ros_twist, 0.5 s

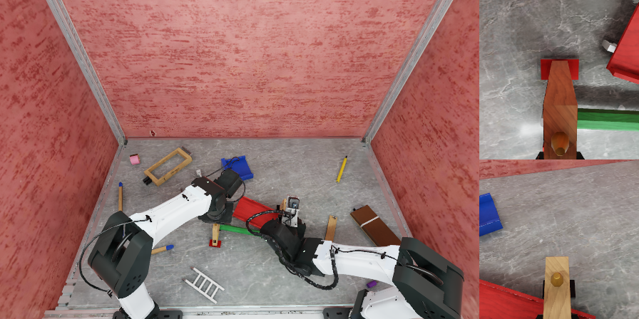R 293 -114 125, 90 -12 -41, -15 -99 -4, 16. L 293 112 100, 23 1 -97, -13 -99 -4, 16. Camera -101 51 885, 63 -2 -77, -1 -100 1

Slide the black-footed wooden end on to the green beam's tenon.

right_twist: {linear: {x: -0.021, y: 0.006, z: -0.002}, angular: {x: 0.00, y: 0.00, z: -0.05}}
right_gripper: {position: 0.000}
left_twist: {linear: {x: -0.002, y: 0.003, z: 0.000}, angular: {x: 0.00, y: 0.01, z: -0.03}}
left_gripper: {position: 0.000}
